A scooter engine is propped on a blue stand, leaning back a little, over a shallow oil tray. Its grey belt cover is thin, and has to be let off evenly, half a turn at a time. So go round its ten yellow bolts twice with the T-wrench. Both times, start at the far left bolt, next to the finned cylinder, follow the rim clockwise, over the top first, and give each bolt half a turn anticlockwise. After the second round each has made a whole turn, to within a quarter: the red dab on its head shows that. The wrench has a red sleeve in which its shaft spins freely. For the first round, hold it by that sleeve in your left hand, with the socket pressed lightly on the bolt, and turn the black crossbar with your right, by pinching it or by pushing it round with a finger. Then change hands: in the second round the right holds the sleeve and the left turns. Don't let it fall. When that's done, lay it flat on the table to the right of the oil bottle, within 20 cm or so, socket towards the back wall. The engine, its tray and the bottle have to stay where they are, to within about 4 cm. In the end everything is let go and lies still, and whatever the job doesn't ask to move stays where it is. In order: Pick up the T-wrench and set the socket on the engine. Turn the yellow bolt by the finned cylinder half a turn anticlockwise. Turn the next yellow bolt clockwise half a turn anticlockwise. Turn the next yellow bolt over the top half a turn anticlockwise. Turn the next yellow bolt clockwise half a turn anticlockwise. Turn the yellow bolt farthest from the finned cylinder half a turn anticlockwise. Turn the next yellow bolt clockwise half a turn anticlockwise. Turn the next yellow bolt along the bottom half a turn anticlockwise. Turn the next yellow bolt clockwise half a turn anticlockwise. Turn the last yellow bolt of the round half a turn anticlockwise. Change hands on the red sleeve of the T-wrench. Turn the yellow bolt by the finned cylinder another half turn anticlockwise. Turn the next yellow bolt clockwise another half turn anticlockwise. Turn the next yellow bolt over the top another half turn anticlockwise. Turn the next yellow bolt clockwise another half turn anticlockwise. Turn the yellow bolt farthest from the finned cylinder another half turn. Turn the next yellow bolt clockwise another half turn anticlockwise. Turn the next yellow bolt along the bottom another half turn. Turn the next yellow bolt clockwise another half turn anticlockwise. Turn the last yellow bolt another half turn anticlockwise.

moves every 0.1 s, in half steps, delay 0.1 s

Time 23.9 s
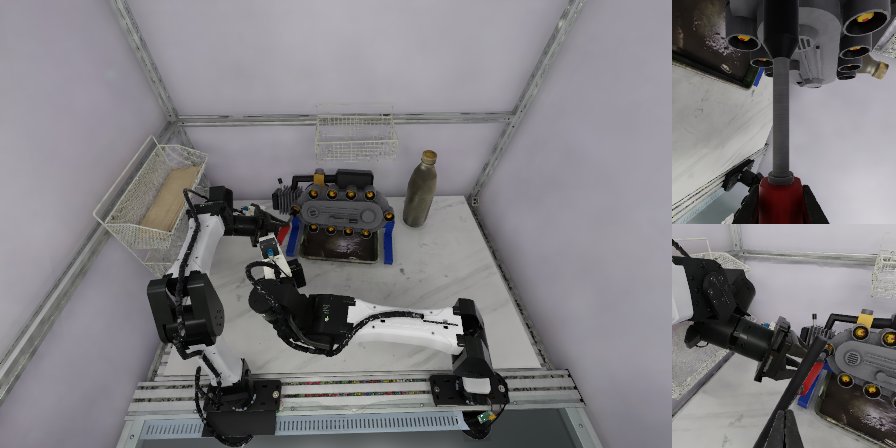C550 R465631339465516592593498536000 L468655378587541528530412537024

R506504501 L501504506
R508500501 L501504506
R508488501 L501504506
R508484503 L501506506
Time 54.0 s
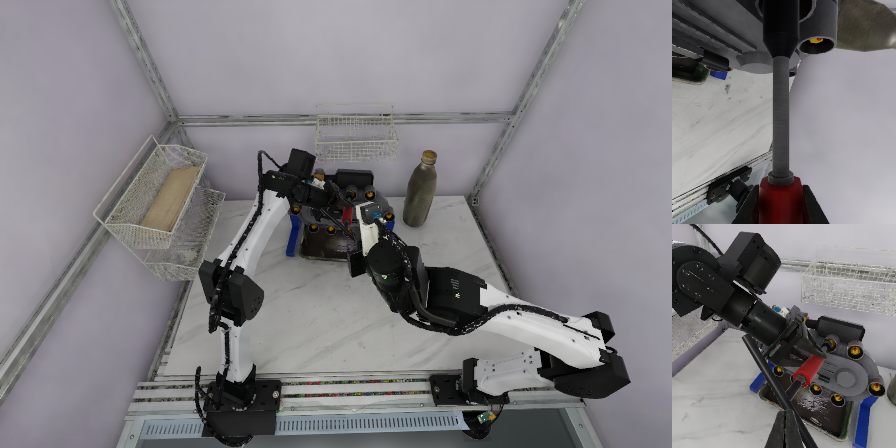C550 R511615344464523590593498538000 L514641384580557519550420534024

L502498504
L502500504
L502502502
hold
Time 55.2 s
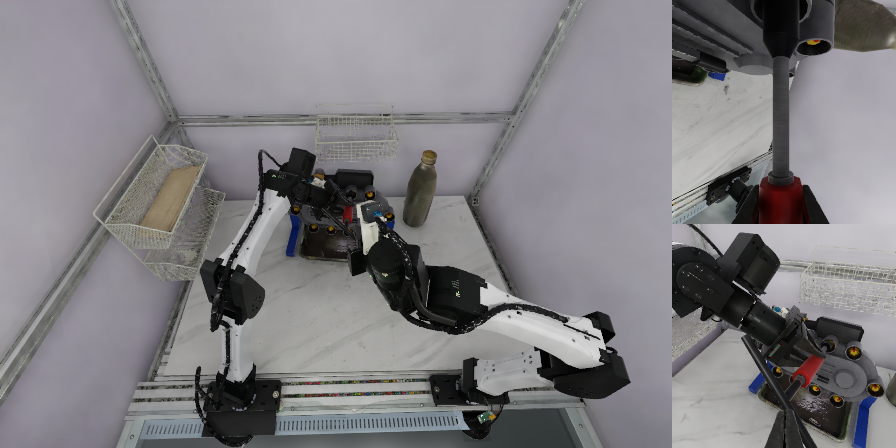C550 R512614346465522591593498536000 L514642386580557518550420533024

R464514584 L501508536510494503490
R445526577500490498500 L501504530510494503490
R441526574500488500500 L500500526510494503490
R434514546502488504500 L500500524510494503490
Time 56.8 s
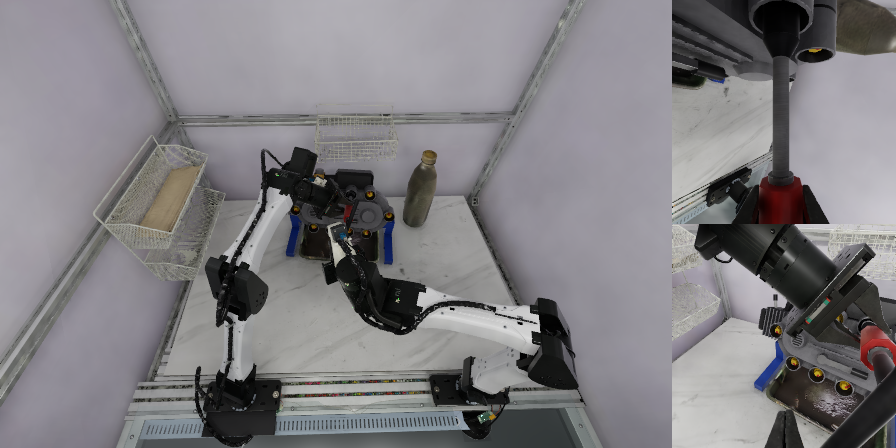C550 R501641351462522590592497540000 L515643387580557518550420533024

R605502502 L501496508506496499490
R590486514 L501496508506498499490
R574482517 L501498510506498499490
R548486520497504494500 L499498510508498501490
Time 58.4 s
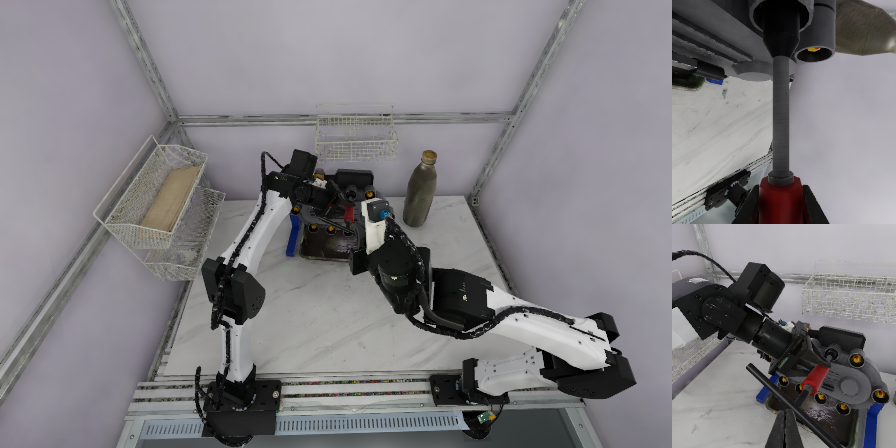C550 R512611342463519591593501538000 L515643387580556520549419533024

R498526502495500488500 L494472456
R496520502495500494500 L494472460
R496516502 L497480470
R496512502 L501496484
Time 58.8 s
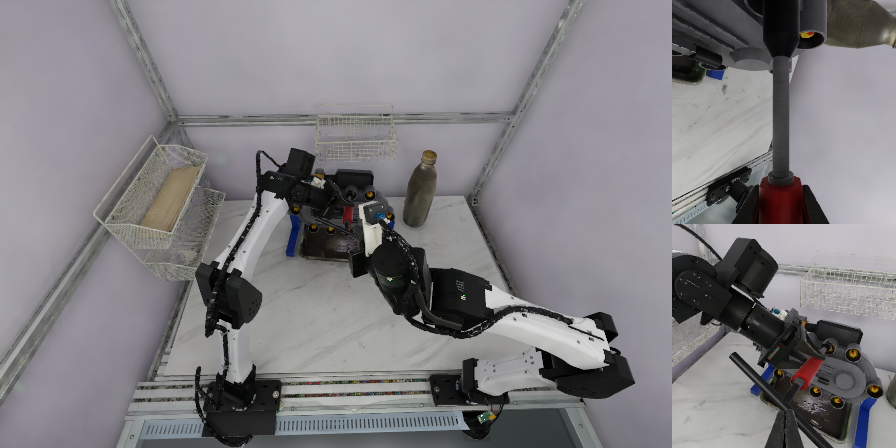C550 R512613342464521591593498537000 L513637382580556521549418530024

R498508502 L503514494494502499490
L504520500492502501490
L504514502
L504500504
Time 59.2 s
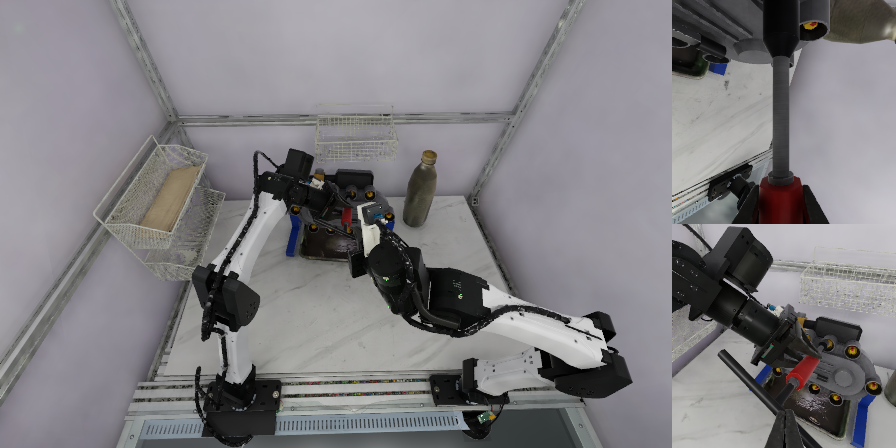C550 R512614343464522591593498537000 L513639381580557519550420532024

L505498506
L507500505
L507504505
L505506506
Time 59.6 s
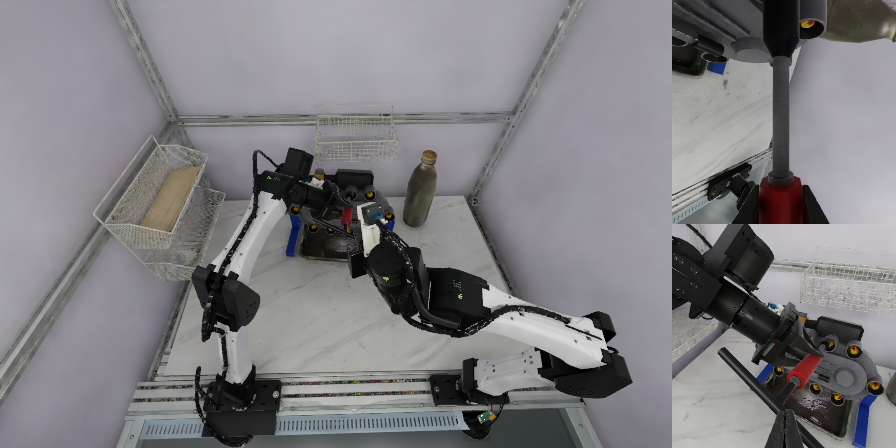C550 R511614343464523590593498537000 L513638381580557519550419532024

L502504504
hold
hold
hold
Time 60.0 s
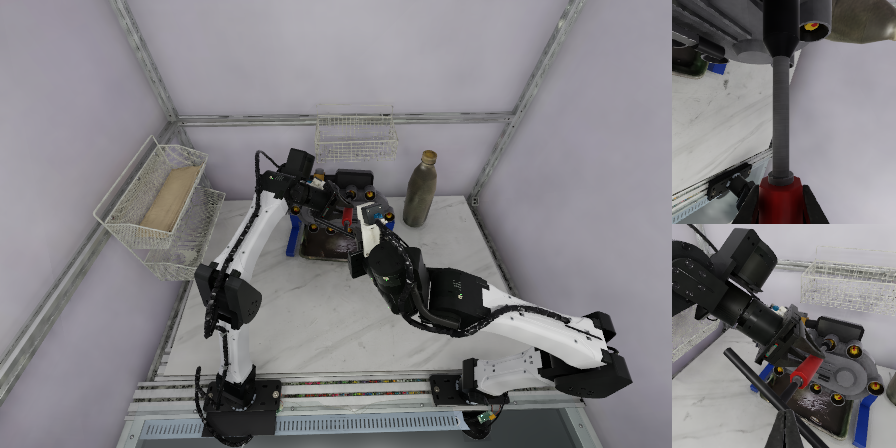C550 R511614343464523590593498537000 L514639382580557518550419532024

hold
R516500499 L501502492496496502490
R530500499 L501506488490492505490
R558500499498500498500 L525506484491492509490
R580498497 L548506479489492511490
R578498495496498496500 L569502484493494511490
R564506494495498494500 L578506495497496508490
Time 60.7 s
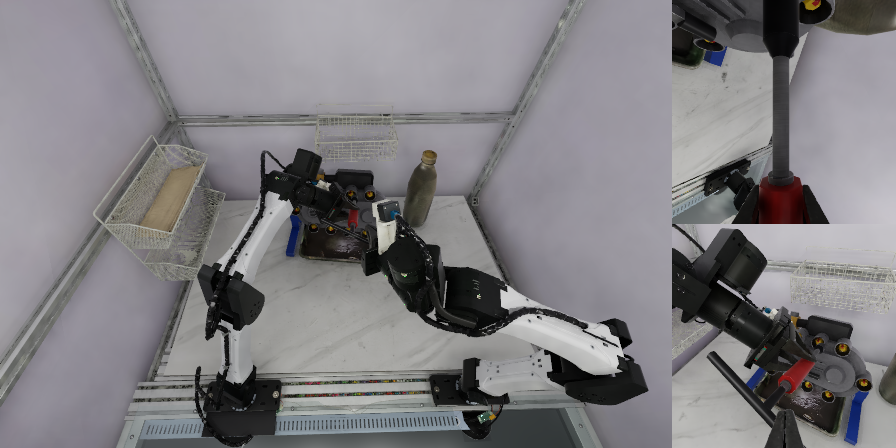C550 R522612343465522591593501536000 L521637378580558516551421533024

R532514495495496490500 L549520514497494508490
R510524497495496488500 L519528528497492506490
R500526496497496488500 L501524532498492504490
R500520498497498492500 L495512533502494502490
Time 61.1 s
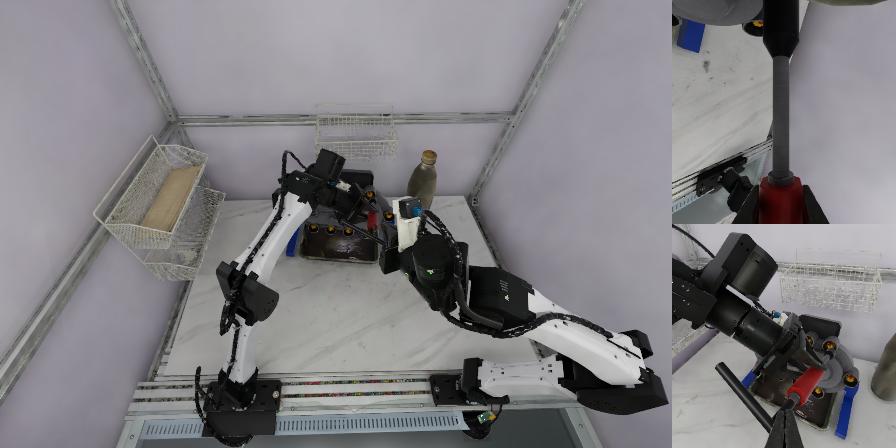C550 R526611343464523590593501537000 L530639377580559513553421531024

R500518498499498492500 L493504529504494502490
R500514498499498494500 L490500523504494502490
R500512498 L489504515502494502490
R502504498 L489508515502494504490
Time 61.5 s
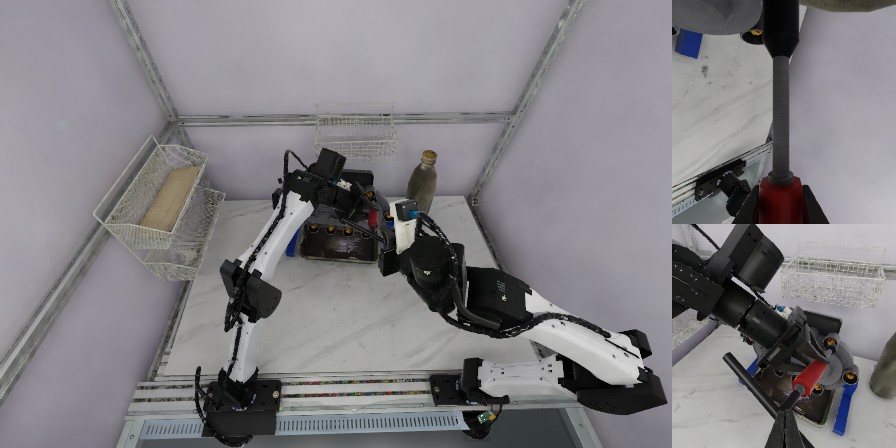C550 R526614343464525590593499537000 L531639379580558514552421531024

L489508515502494504490
L489508515502494504490
L489508515502494504490
L491508513502494502490
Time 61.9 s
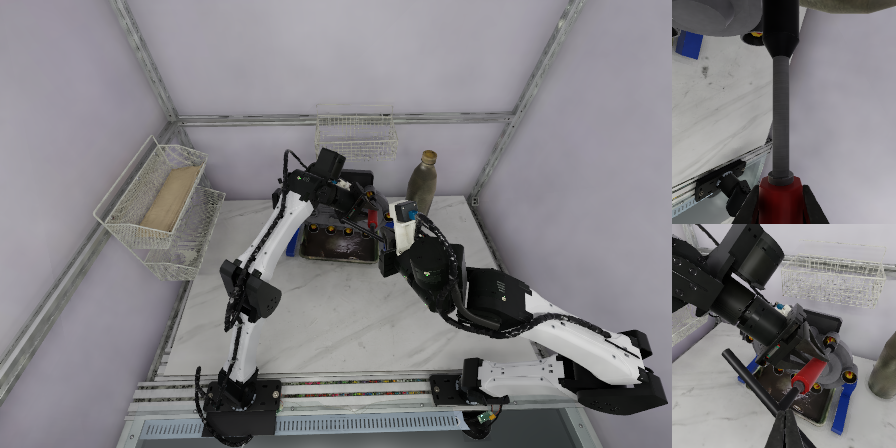C550 R526614343464525590593498538000 L530639379580558514552421531024

L495506509
L498502504
L500486500
L500482498
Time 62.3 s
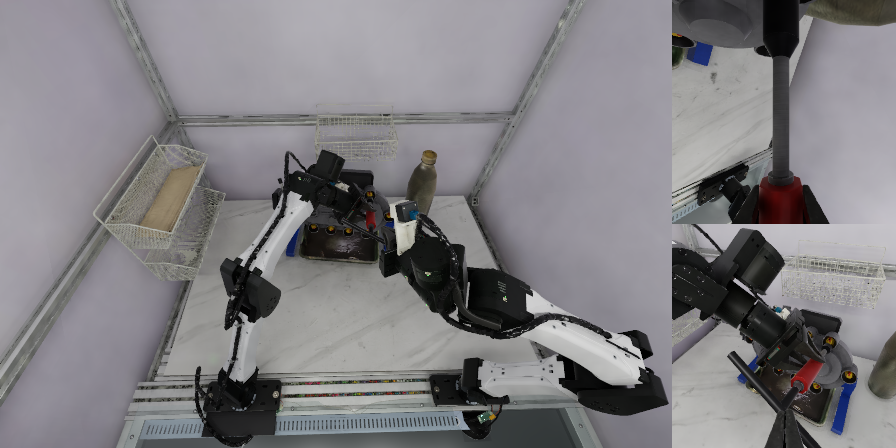C550 R526614343464525590593498538000 L529642381578560515553422533024

L500484496
L500486496
L497488494
L497488494
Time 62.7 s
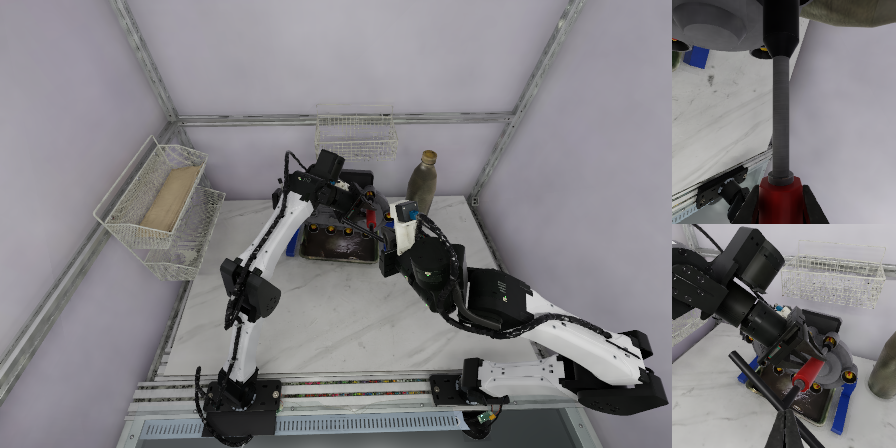C550 R526614343464525590593498538000 L530641381579559516553421532024

L497490494
L500494496
hold
hold
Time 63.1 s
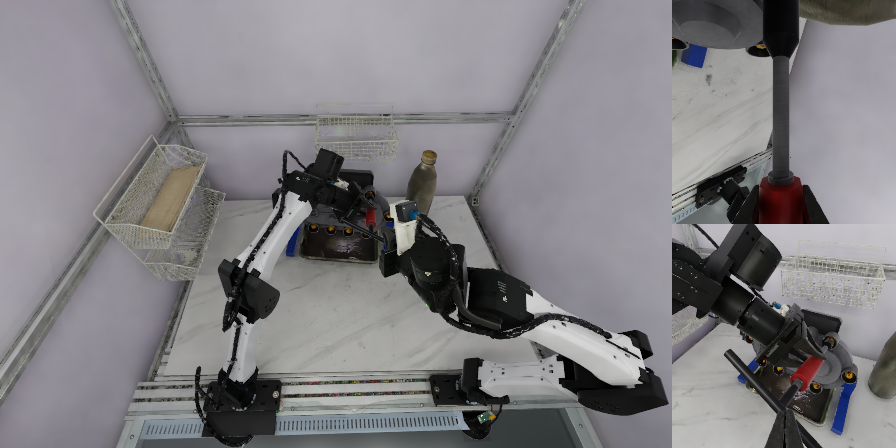C550 R526614343464525590593498538000 L529640381579559517552421531024

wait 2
L498504504
L497504508
L497504512
L497506514498498500490
L501510516
L504520518
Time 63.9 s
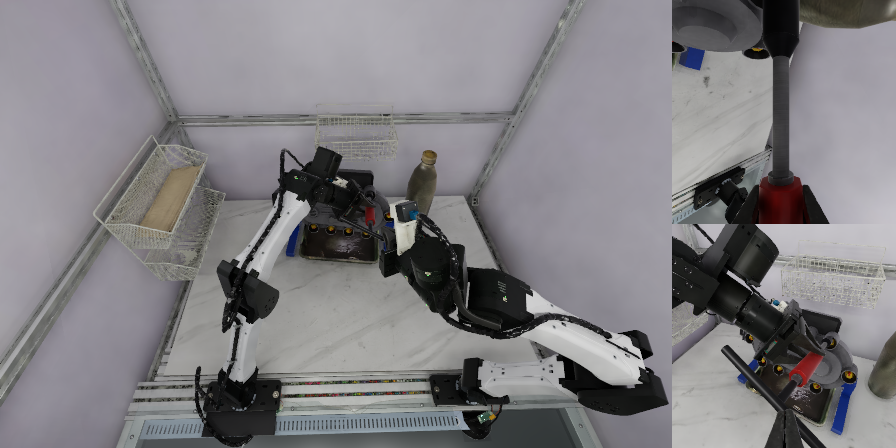C550 R526614343464525590593498538000 L528638381579558518551420531024

L505522516
L505524516
L503530516494500505490
L503530514494500503490
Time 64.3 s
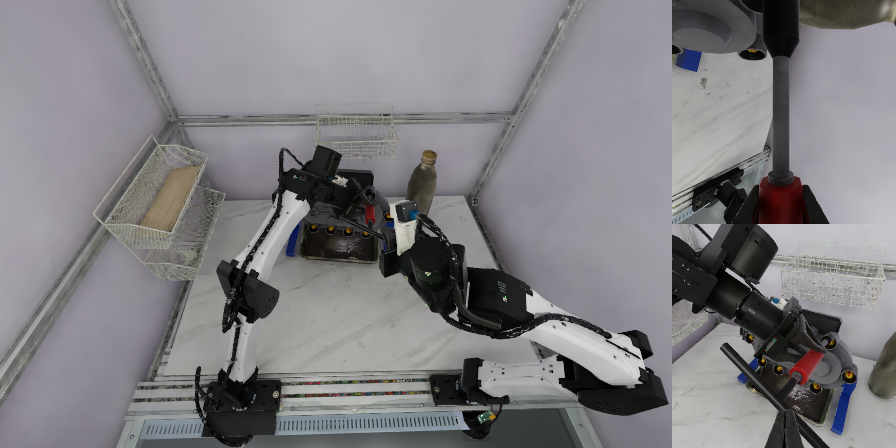C550 R526614343464525590593498538000 L529637382580557519551419530024

L503530514494500505490
L503530514492500505490
L503530512494500503490
L501522508
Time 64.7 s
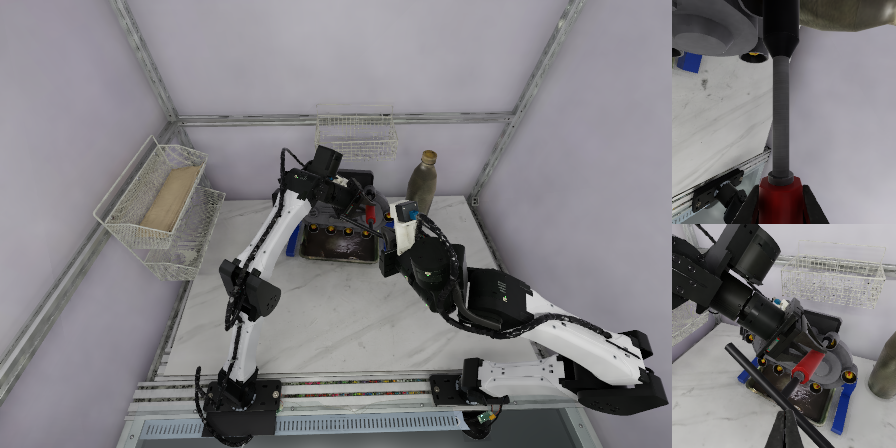C550 R526614343464525590593498538000 L529639383579558518551420531024

L498512502
hold
hold
hold
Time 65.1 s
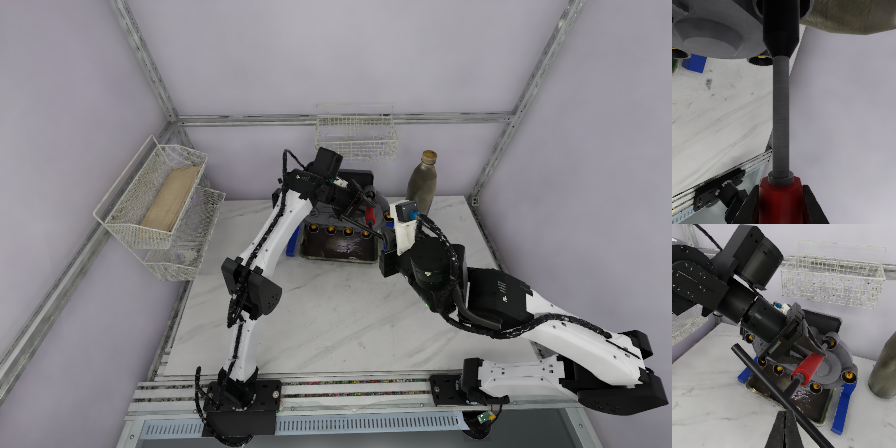C550 R526614343464525590593498538000 L529641384579559517552421532024

hold
hold
hold
hold
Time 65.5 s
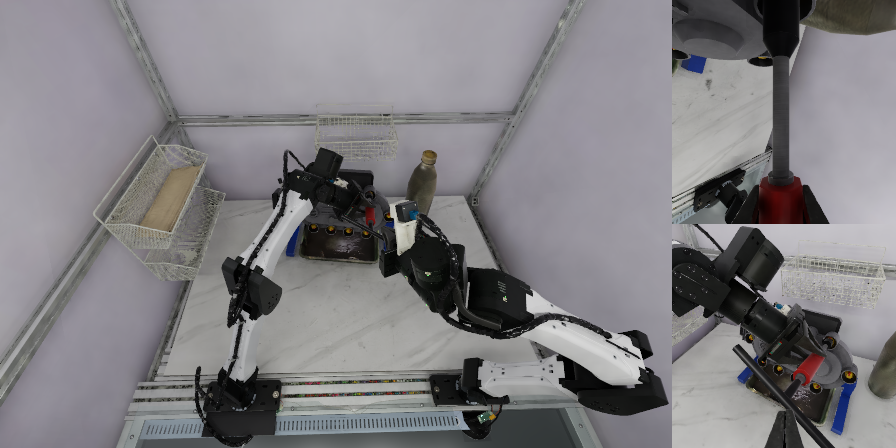C550 R526614343464525590593498538000 L529641384579558517552421532024

L500496498
R487500529 L503504508
R471502557498500498500 L504512520
R461510580 L503512528504496504490
R451508583 L501512538506494503490
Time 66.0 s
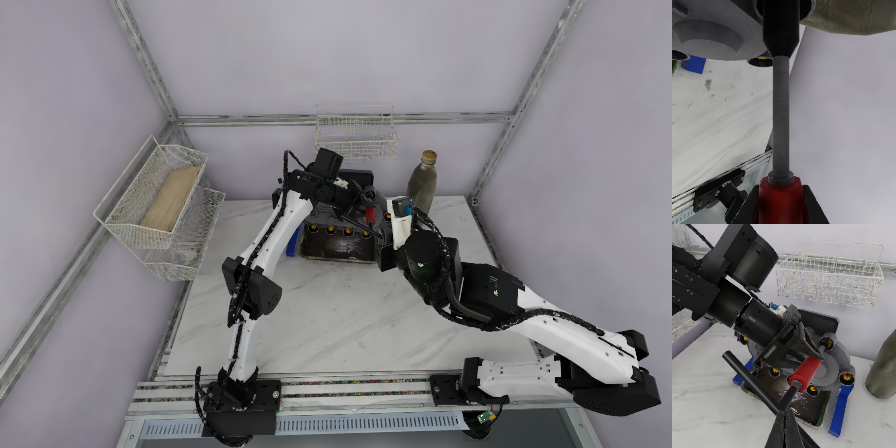C550 R524617350468528591594496534000 L530642385579558517551420532024

R453500577503492506500 L499510530506494503490
R452490573505492510500 L496508526507494505490
R444486543507492511500 L496508526506494503490
R435484516507492511500 L496508526506494503490
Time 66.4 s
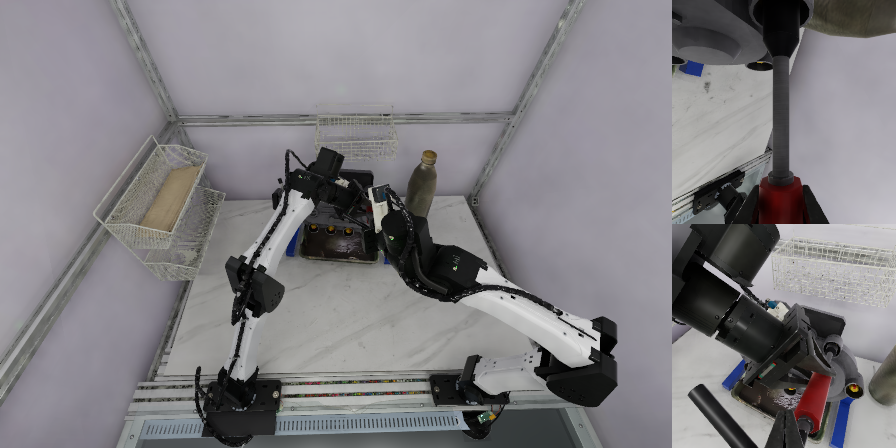C550 R519622363469530590594495534000 L530642385579559517552421532024

R431506488505492510500 L496508526506492503490
R425536473503494506500 L496508526504492504490
R446570463 L498506526504492502490
R468600461 L498506524504492502490
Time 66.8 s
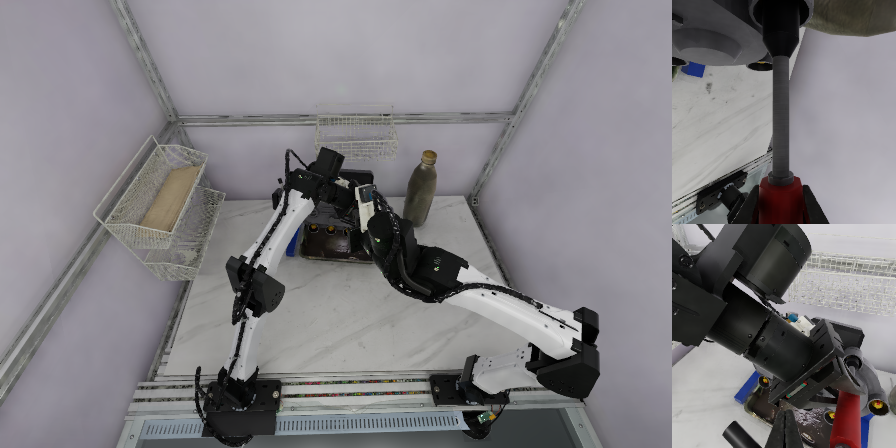C550 R511622360465525590593498537000 L530642385579559517553421531024

R506604461 L498506524504492502490
R541588464 L498506524504492502490
R578554473500506504500 L498506524504492502490
R596528479503508508500 L498506524504494502490
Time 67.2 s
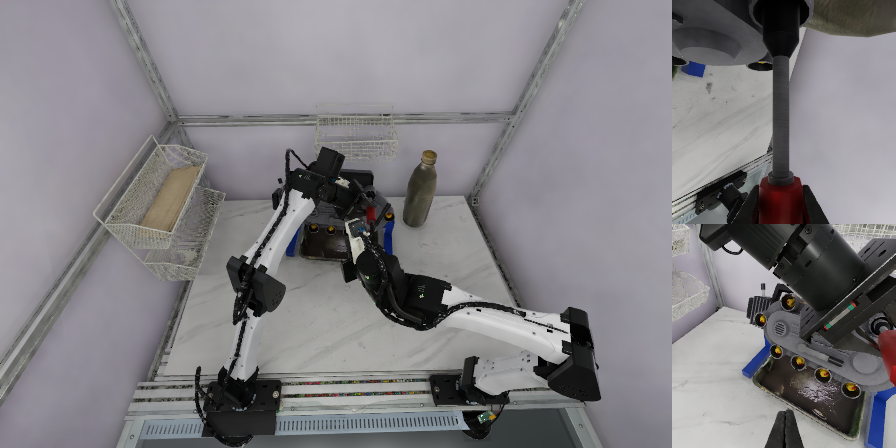C550 R511642351462529588591495541000 L530642385579559517553421531024

R606500490503506508500 L497504516502496500490
R607482502503506506500 L497504508
R587464512 L497506506
R570462514 L497506506
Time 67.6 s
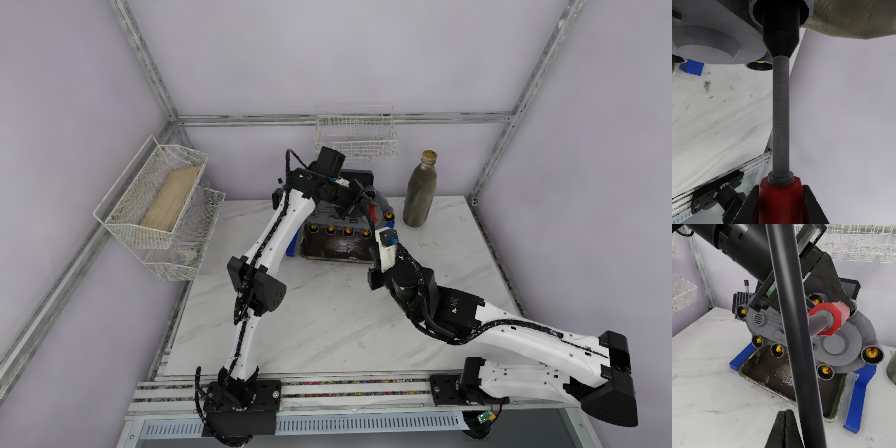C550 R525641350463526589592499538000 L530642385579559517551421533024

R543472514 L497506508
R527474514 L497508506
R511478485 L496506502502502502490
R500484458 L496506496
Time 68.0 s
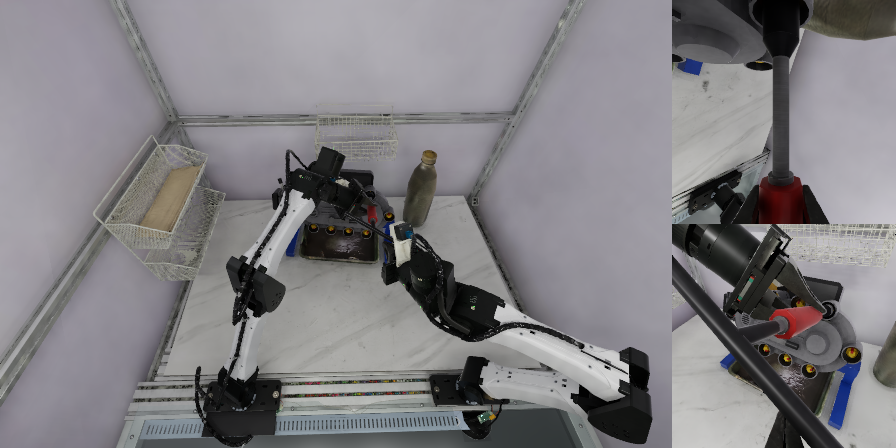C550 R532640352464528589592498538000 L530641385579558517551421534024

R504464429 L497500484500506502490
R512446413502504504500 L495496470498508500490
R511406445502508504500 L492490461498508500490
R502370482502512504500 L492486453498508502490
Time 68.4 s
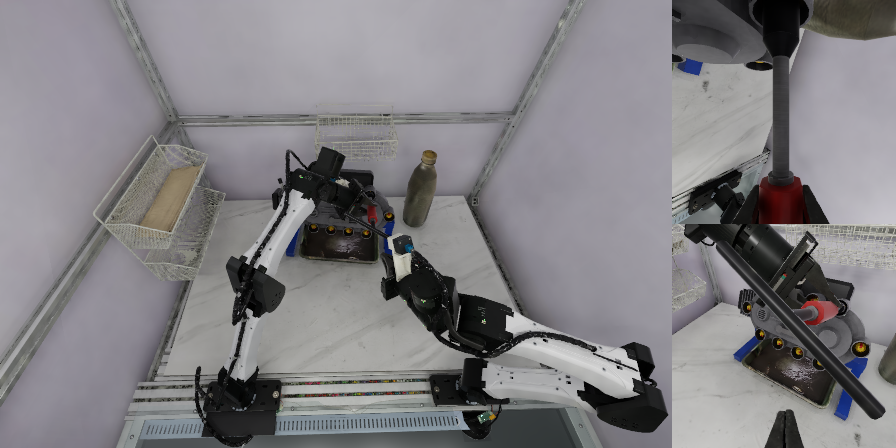C550 R528634338459526587590497543000 L530642385579558518551421533024

R493372515502514502500 L490484453498506502490
R482400524500510496500 L488480455498504502490
R492456517497506492500 L488480455
R503486510495504492500 L490478455496504502490
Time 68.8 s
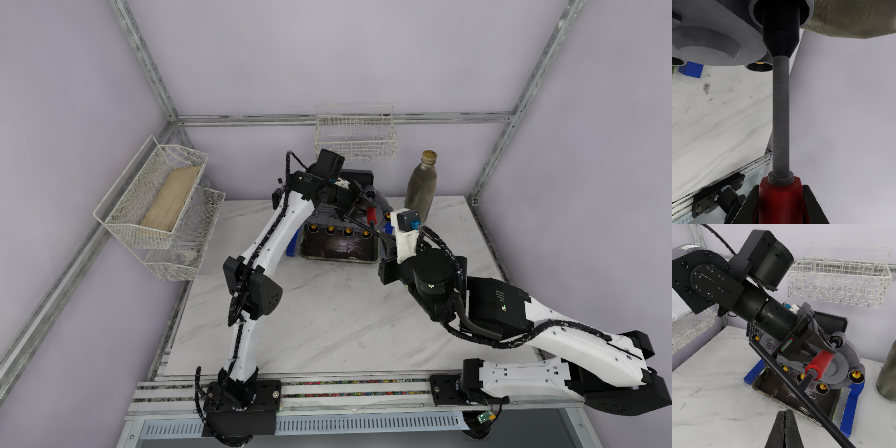C550 R525614340462522590592500539000 L530642385579558518551420532024

R512502503497504494500 L490478455496506502490
R510498501 L488478455496506502490
R508492501 L488478455494504503490
R508492501 L488478455494504503490
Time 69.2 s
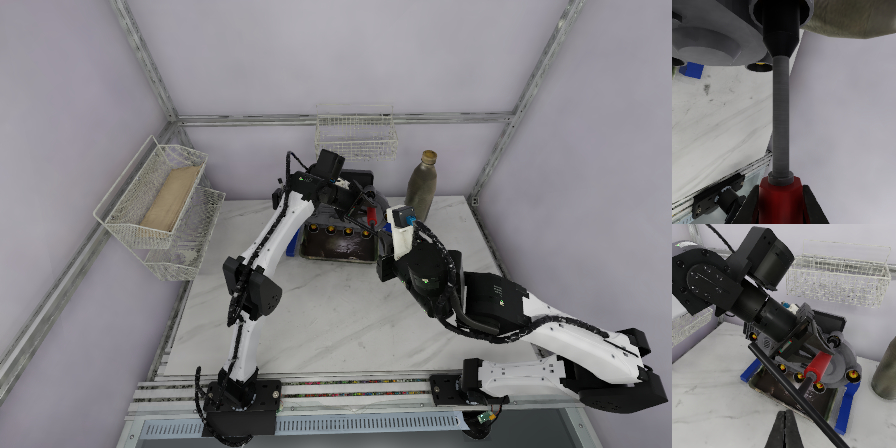C550 R525615341463525590592498539000 L530642385579558519551420531024

R506490501 L490480459494504501490
R504492502 L493484467496506500490
R502496502 L502490478496506498490
L507498487498506498490
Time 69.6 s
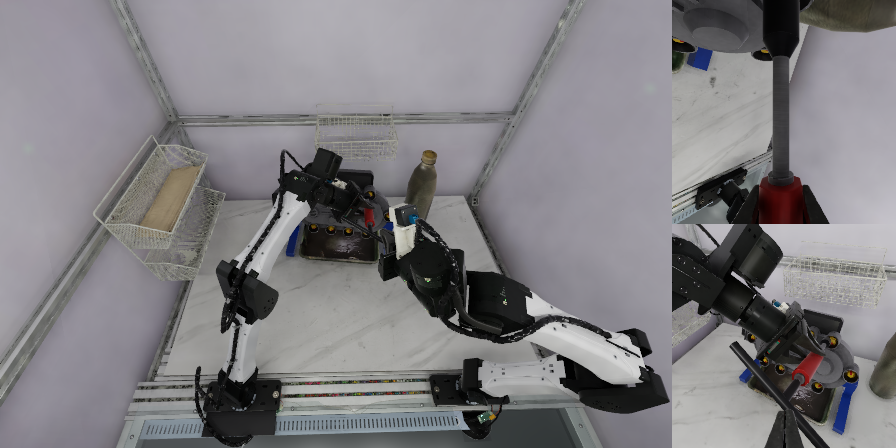C550 R526614341464525590593498538000 L527639380578560518553422533024

L509500493500506496490
L510496497502506496490
L510496499502506496490
L510496499502504496490
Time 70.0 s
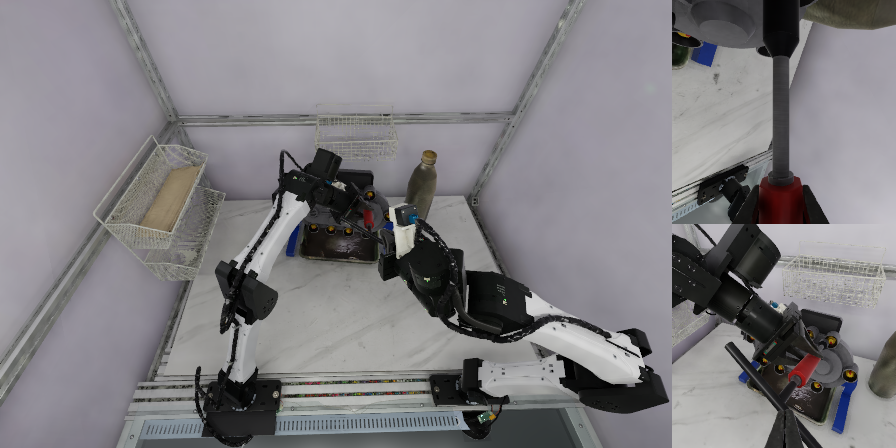C550 R526614341464525590593498537000 L527640380578561517553422533024

L508496501
L506498503
L505498506
L503498506
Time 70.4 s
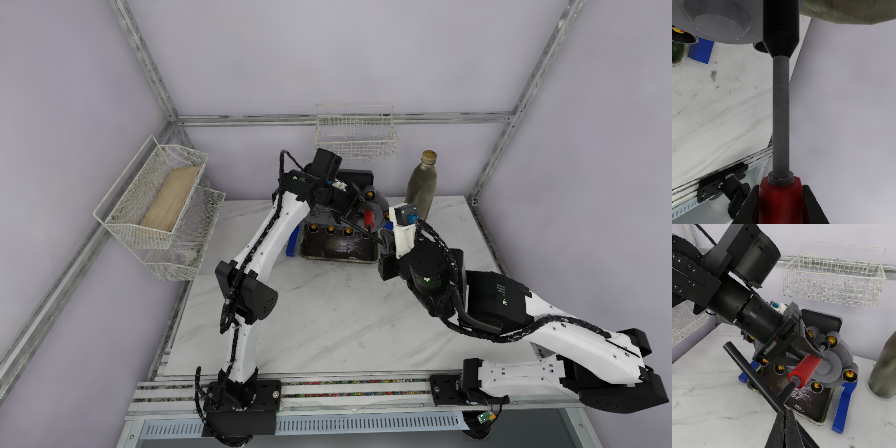C550 R526614341464525590593498537000 L528639379578560516553422533024

L503500506
L502502504
L502502504
hold
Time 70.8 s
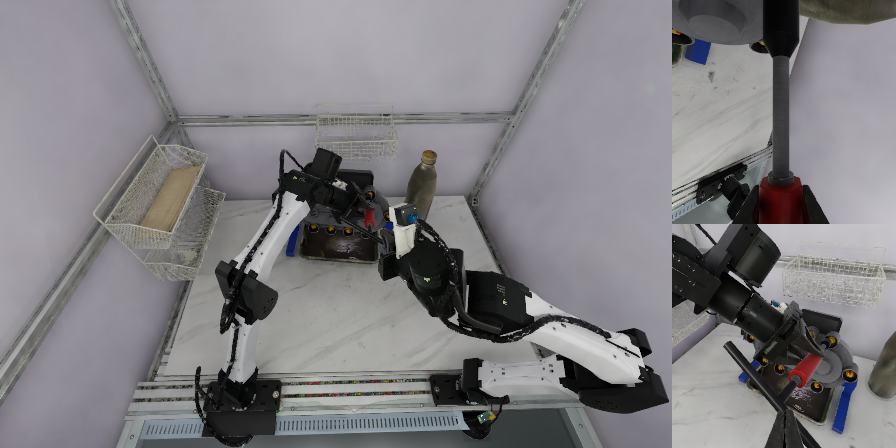C550 R526614341464525590593498537000 L528639380579559517552421532024

hold
L500504502
L500504502
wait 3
R510508495498500498500 L502504504504500504490
R521518492 L504506504509498507490
R545538482494500497500 L522524494509500513490
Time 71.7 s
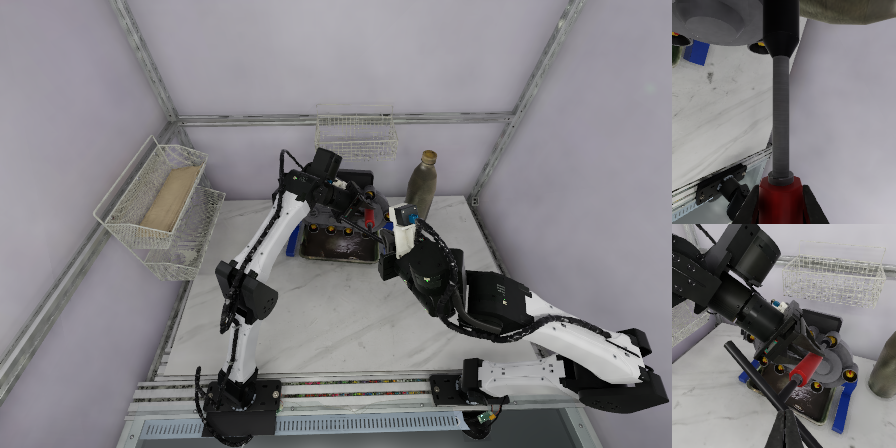C550 R526614341464525590593498537000 L528639380579559517552421531024

R566558474489500495500 L537542483508502519490
R577572469487498493500 L557564469506506524490
R575580467485498493500 L569586464505508528490
R558576471485498491500 L568596470501508528490
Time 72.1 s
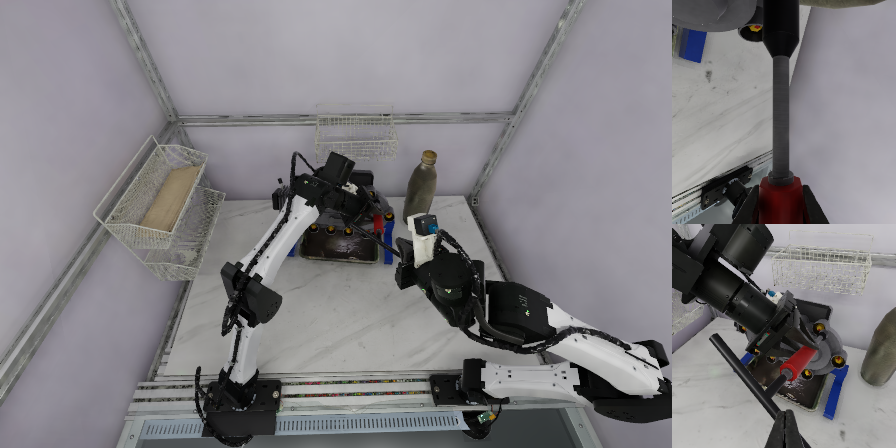C550 R536619338465527590593499536000 L536641375576562516558423526024

R540568476487496491500 L562596478500506526490
R519552486489496491500 L536572499502502518490
R505544491491496491500 L513542515503498512490
R499534494493496493500 L494520521503496506490
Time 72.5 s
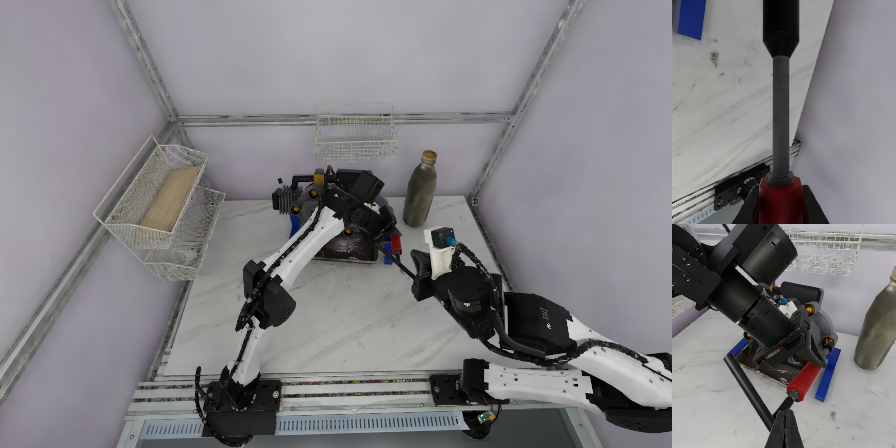C550 R543625335466531589593500536000 L548655368571570509567430524024

R497530494493496493500 L490512519498494504490
R497530494493496493500 L485508515498494504490
R498528496495496494500 L485508513498494504490
R498524496495498494500 L485510509498494504490
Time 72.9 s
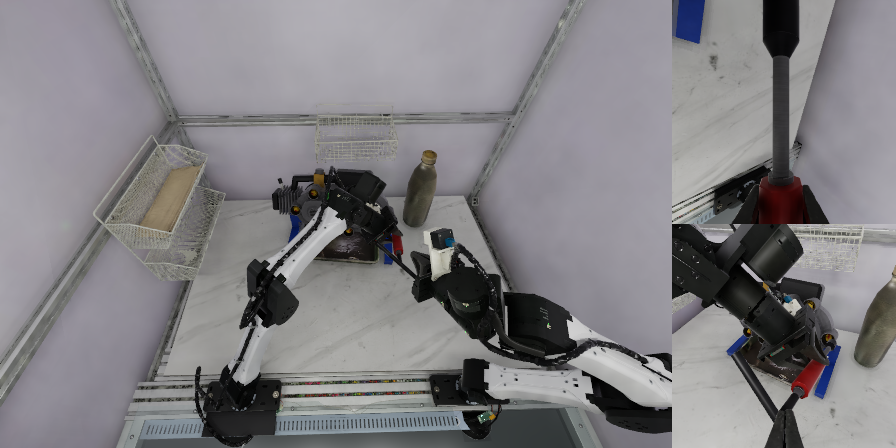C550 R543627335465533588593499537000 L548655370571570509567429524024

R498514498 L485510509498496504490
L485510509498496504490
L485510509498496504490
L487510507498496504490
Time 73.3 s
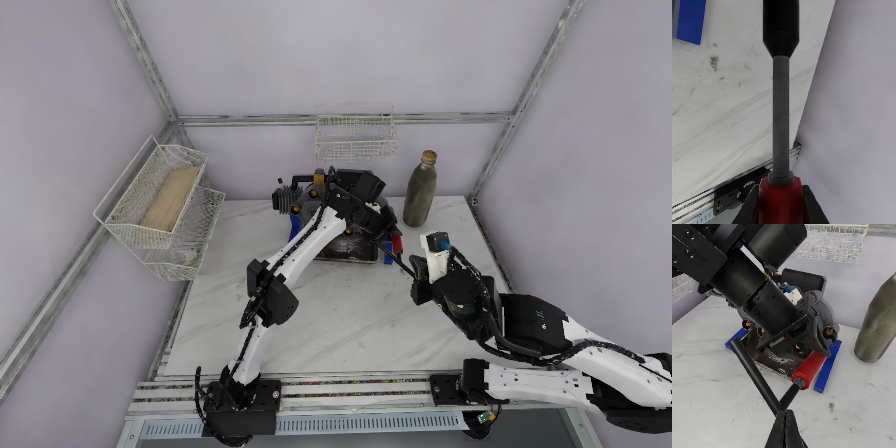C550 R543629334466534587593498537000 L548655370571570510566429524024

L490510503498496504490
L494510499
L496508498
hold
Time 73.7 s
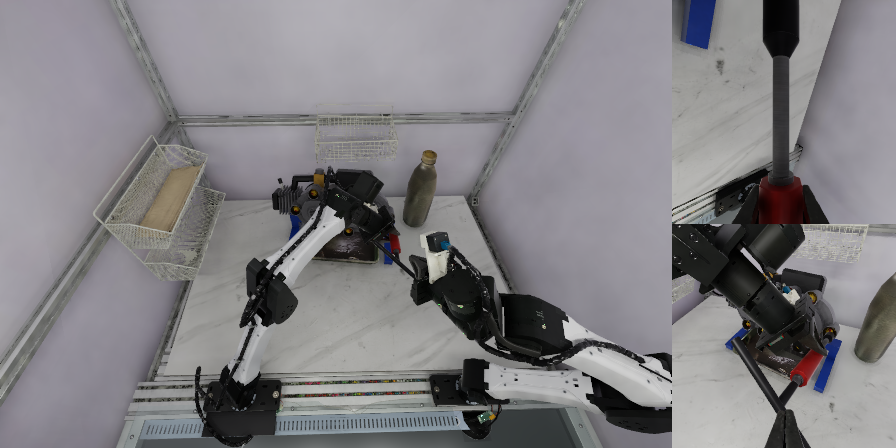C550 R543629334466534587593498537000 L547657371570571510567431526024

L498496498
L500496496
L500494496
L500494496
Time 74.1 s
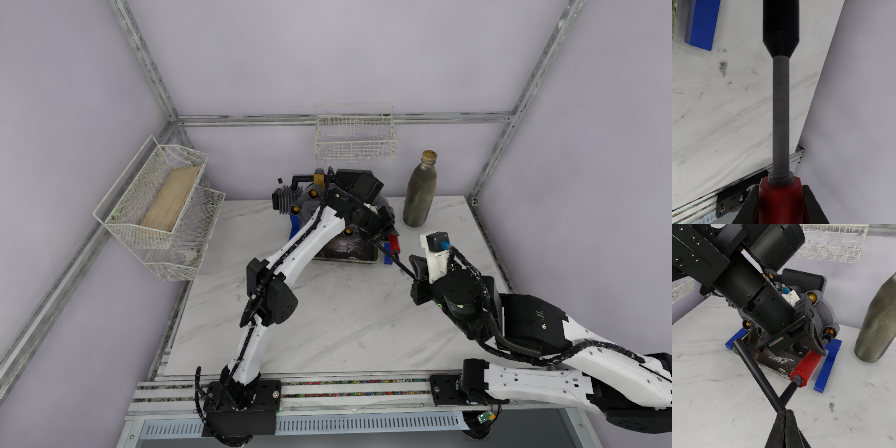C550 R543629334466534587593498537000 L546658371569572510568431526024

L502492496
L500492496
L500492496
L502492496
L502490498
L502490498
L496494504
L495496509500498500490
L495498512
L497500516
L498502518
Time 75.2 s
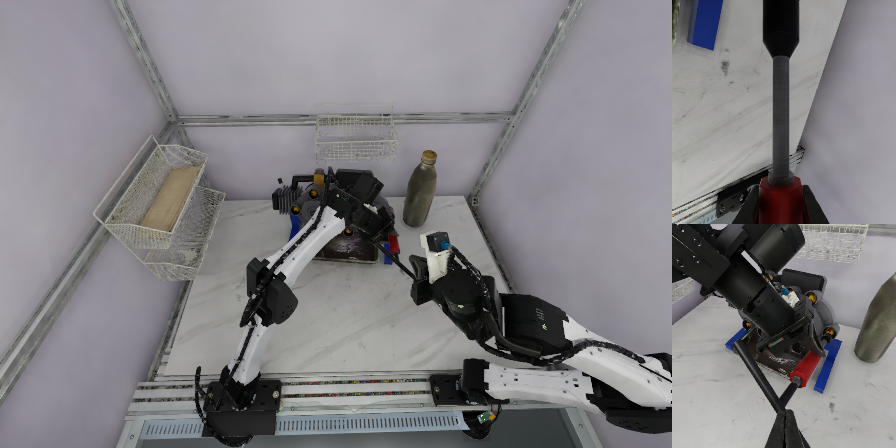C550 R543628334465534587593498537000 L546657371569572510568431526024

L498510522
L498522520
L498526520
L500530518
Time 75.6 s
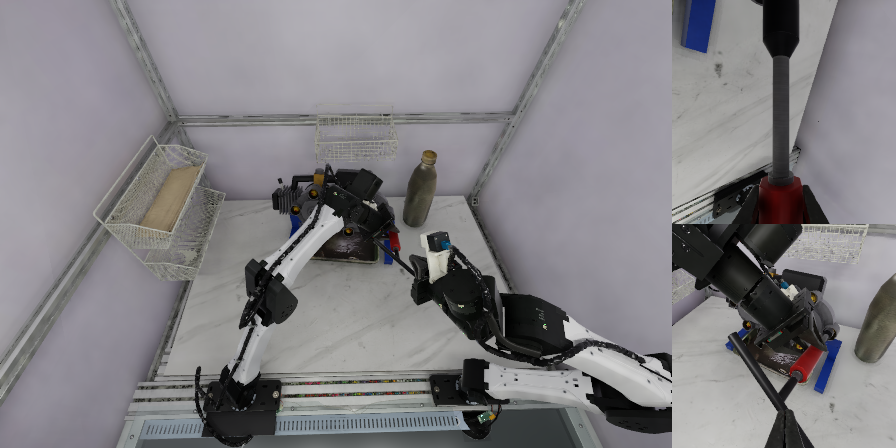C550 R543628334465534587593498537000 L546654372570570512566430525024

L501530516
L502532518
L502532518
L499530514
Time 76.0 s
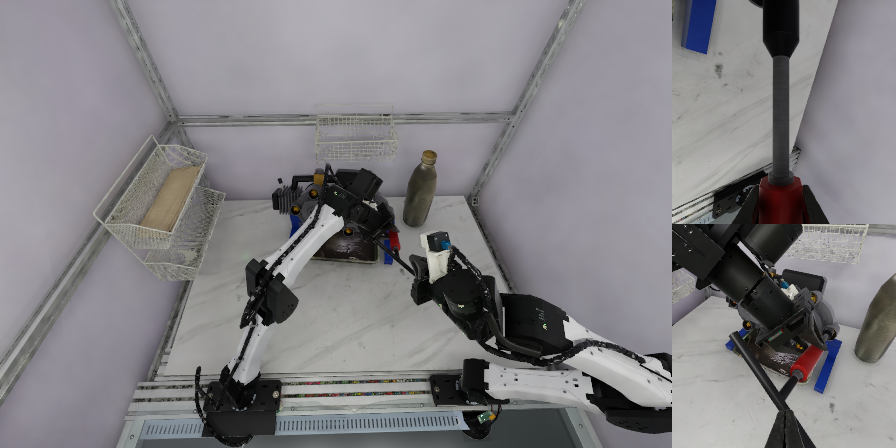C550 R543628334465534587593498537000 L546655373570571512567430526024

L499520508
L500504500
hold
hold
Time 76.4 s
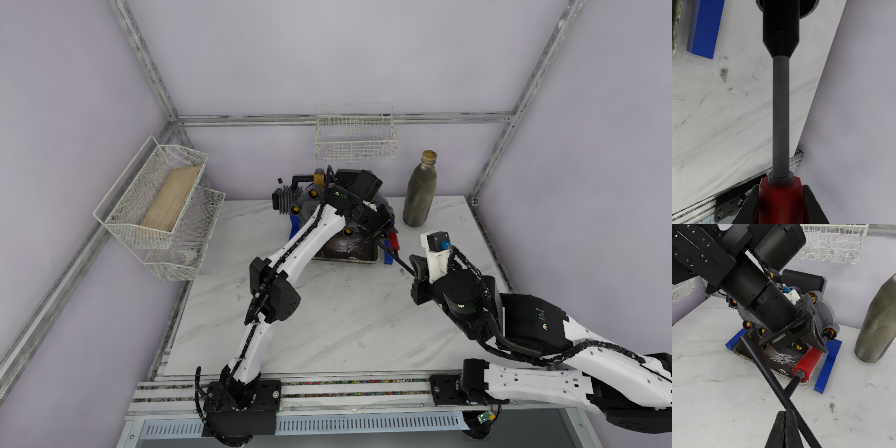C550 R543628334465534587593498537000 L546658374569572511567431527024

R497500528 L505502514502498498490
R493502557 L513502529506498495490
R481512576 L511502537508496497490
R457524576500490500500 L508502539510494499490
R438536572498484500500 L505500530510494499490
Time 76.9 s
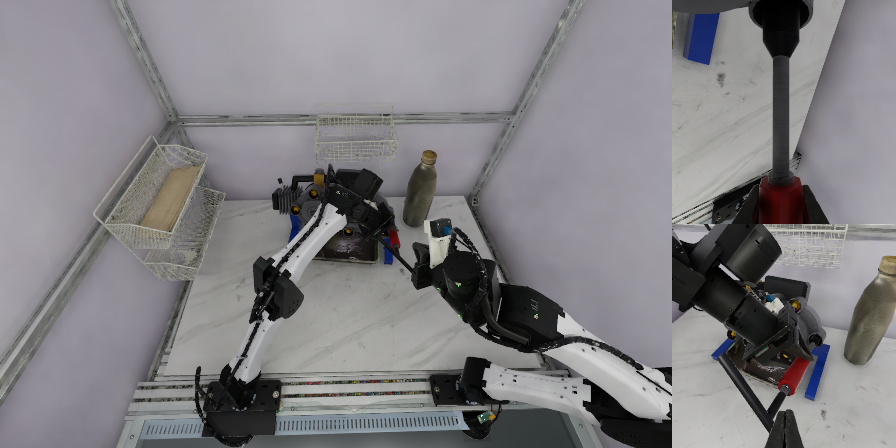C550 R545628345472534590595499530000 L547658377569571512567431527024

R436540570500482500500 L502498526512494499490
R428532545500484500500 L502500526512496499490
R425516517502486504500 L502500526512496499490
R417524492504488504500 L502500526512494499490
